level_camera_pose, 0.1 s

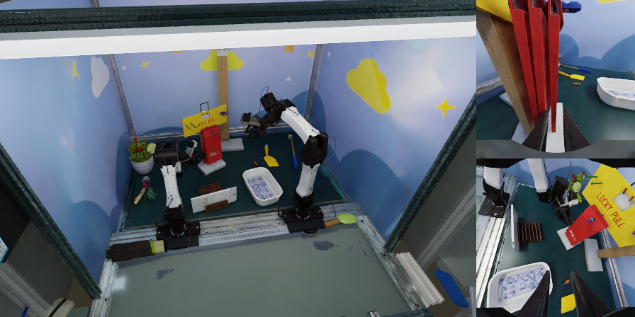R 47 720 1096, -72 69 9, -14 -28 95, 33. L -196 913 1189, 82 4 58, 58 1 -82, 22. Camera 1051, 0 62 78, 100 0 0
R512680524428569509486472595033 L451728547582504558558501418022

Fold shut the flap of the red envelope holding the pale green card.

L448733543583508555556498417022
